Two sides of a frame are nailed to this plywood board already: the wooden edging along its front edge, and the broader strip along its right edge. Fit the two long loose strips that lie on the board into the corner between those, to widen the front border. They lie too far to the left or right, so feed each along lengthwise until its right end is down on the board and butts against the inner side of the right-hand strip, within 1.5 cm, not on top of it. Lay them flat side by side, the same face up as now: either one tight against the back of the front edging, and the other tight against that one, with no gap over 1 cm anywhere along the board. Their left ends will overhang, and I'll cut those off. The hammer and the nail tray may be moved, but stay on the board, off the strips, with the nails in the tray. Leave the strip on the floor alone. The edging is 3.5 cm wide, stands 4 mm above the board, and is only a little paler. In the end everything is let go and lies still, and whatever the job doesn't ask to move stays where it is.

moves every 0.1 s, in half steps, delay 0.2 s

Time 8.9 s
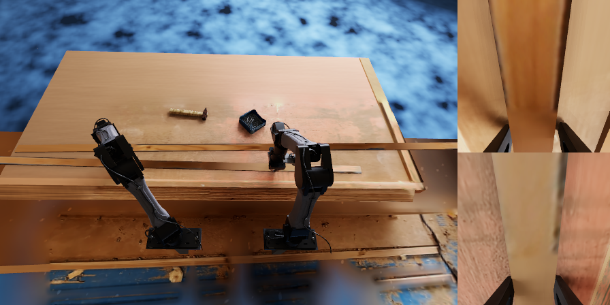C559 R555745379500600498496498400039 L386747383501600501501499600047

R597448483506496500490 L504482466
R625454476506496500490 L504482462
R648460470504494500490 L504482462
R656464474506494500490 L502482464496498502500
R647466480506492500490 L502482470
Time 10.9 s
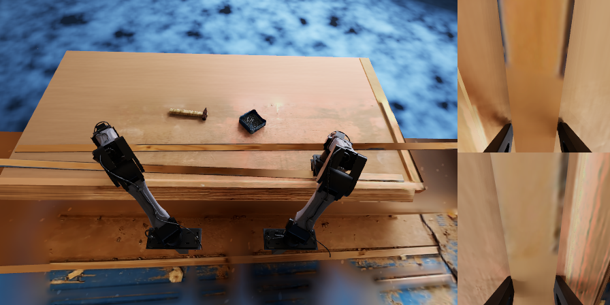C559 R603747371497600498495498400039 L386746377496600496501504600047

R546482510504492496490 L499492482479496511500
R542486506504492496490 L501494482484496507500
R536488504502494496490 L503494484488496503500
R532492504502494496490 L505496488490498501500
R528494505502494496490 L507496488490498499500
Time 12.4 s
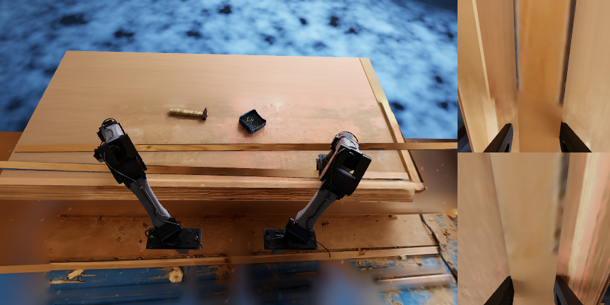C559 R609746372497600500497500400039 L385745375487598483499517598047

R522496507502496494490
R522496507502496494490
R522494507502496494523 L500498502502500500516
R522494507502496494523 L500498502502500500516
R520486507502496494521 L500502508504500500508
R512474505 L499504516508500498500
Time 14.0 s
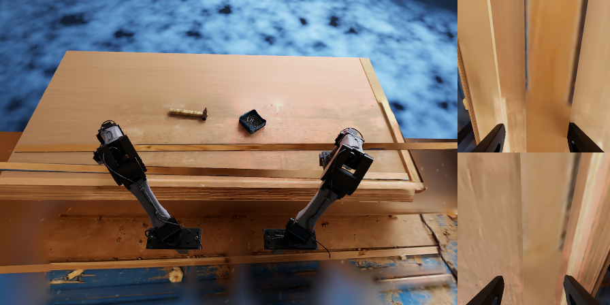C559 R612742373497600499501499400061 L386745372487598483499517599062

R500460496502504494500 L498504456
R500474498502504496500 L498502454
R498490498 L498500452492500500500
L499498450488500501500
R498504500 L499496448484500501500
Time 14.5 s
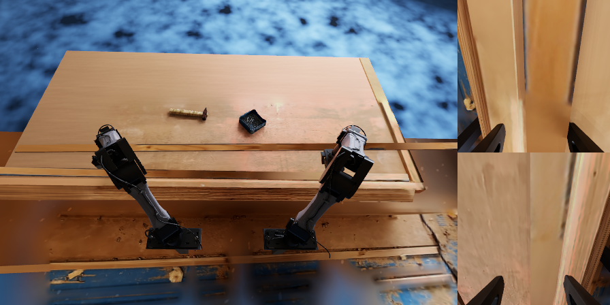C559 R612736373499600501500501400061 L386745367488598484499516599062

R498504502 L499494440478500503500
R498504502 L499490432474500503500
L500488426470500502500
L500488424470500502500
L500488420468500502500
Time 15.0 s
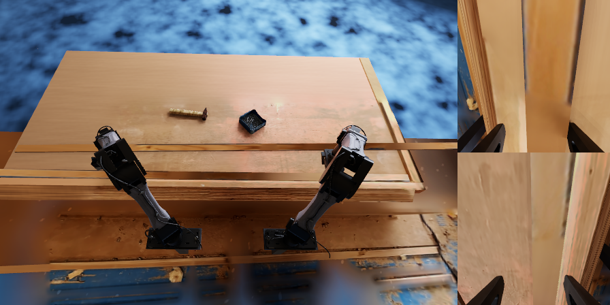C559 R612736372499600501499501400061 L386745366488598483500517599062

L500488424468500502500
L500488426470500502500
L501490446476498501500
L500492468484498501500
L499492488492498502500
L500492504498498500500
L500492506
L499482510506498496500
L499474512514498491500
L499474512516498493500
L495468514520498491500
L495462514520500493500
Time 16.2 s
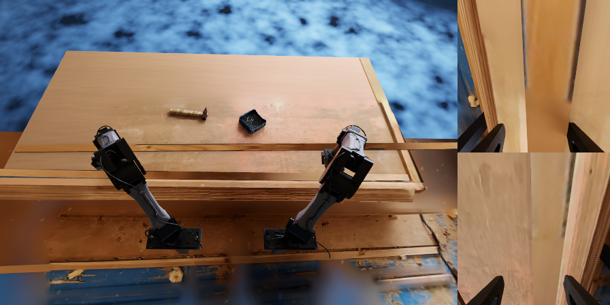C559 R612736373499600501499501400061 L386745366492598484499516599062

L493454514522500493500
L493448516524500493500
L493446516522502495500
L493442516522502497500
L493440516524502499500
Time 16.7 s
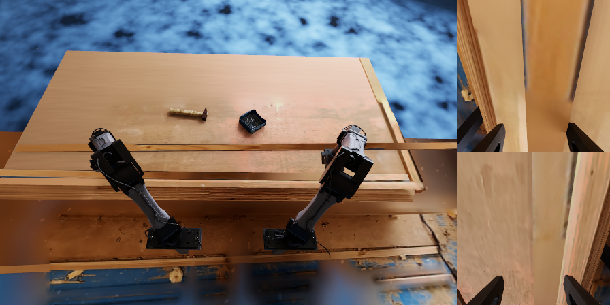C559 R612736373499600501499501400061 L387744366501599490499510599062

L489444521524500503500
L487450525522500505500
L487458525520502507500
L487460525518502507500
L485460525518502509500
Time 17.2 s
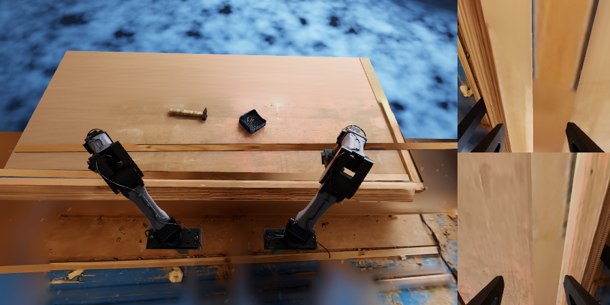C559 R612736373499600501499501400061 L388742364504600492499508600062

L485460525518500509500
L485464521516500509500
L487476517512500507500
L491492512508500504500
L494502508
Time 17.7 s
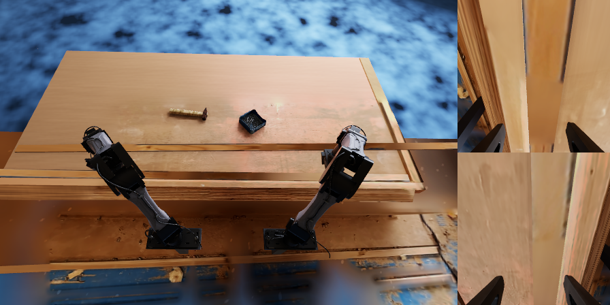C559 R612736373499600501499501400061 L386737367502600498499502600062

L494504506
L496504504
L496504502
L498504500
L500504498
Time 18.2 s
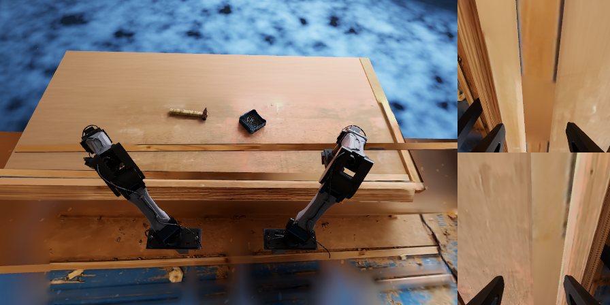C559 R612736373499600501499501400061 L386736368501600500499500600062

L502504498
L502504496
L504504496
L504504496
L504504496
L502504496
L502502498
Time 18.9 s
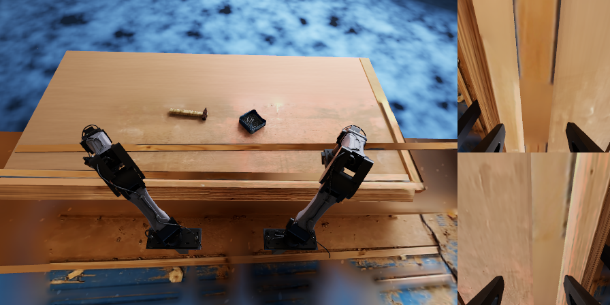C559 R612736373499600501499501400061 L385736368500600500499500600062

hold
hold
R500500502500500500520 L504502500498500500520
R500500502500500500520 L508502502498500500520
R497500510500500500510 L527502511498500498511
R497500518 L547500520
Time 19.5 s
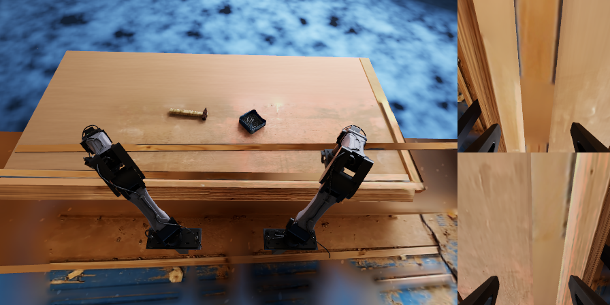C559 R612736373499600501499501400080 L386737368501600500499500600081

R494498536 L582498536
R493492552 L609494552
R491486566 L631490565504496502500
R487484567 L641490571504492504500
R485486563 L645492572504488502500
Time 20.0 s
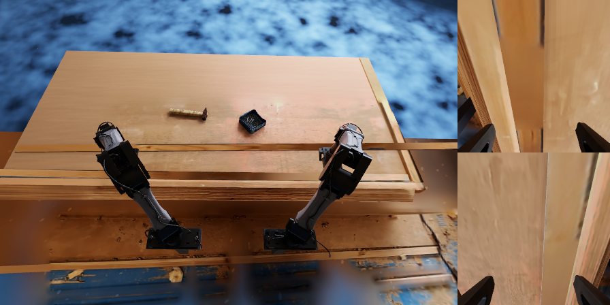C559 R611738379499600501500501400080 L402738374502600498504502600082

R483488561 L647494572502484502500
R481488557 L647494570502482500500
R481488557 L647494572502482500500
R479488557496502502500 L644496576502482500500
R479488557 L647506572496482500500
